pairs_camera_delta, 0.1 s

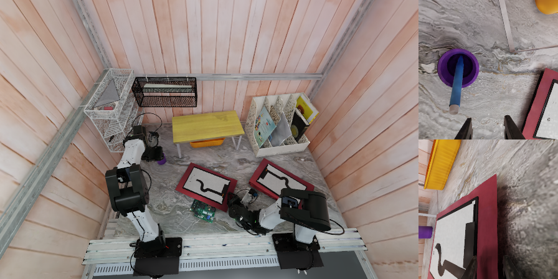R 114 293 889, -29 -36 88, 56 68 47, 25. L -264 97 913, 23 34 91, 97 -8 -21, 31. Camera 896, 2 -62 -78

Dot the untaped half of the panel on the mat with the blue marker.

R: position x=+0 y=+0 z=+0 grip=+1 | L: position x=-29 y=-4 z=+5 rotation rx=+0.4 ry=-7.3 rz=+1.9 grip=+1
